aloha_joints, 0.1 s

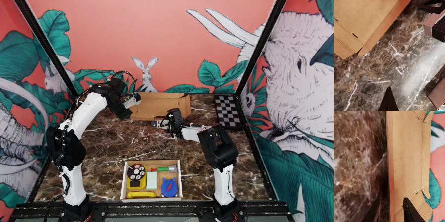R joints 28 115 67 9 2 -69, 469 -69 53, 70 31 -64, 68 -5 73, 30. L joints -19 115 113 -71 9 31, 415 135 171, 22 -25 -94, -78 -63 -1, 0. Camera -126 -58 870, 64 -1 -77, -1 -100 0
[-0.325, 2.001, 1.970, -1.239, 0.159, 0.544, 0.00, 0.489, 2.000, 1.166, 0.155, 0.039, -1.198, 0.32]

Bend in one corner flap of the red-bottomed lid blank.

[-0.324, 2.000, 1.980, -1.247, 0.179, 0.547, 0.00, 0.497, 2.035, 1.145, 0.172, 0.045, -1.193, 0.32]
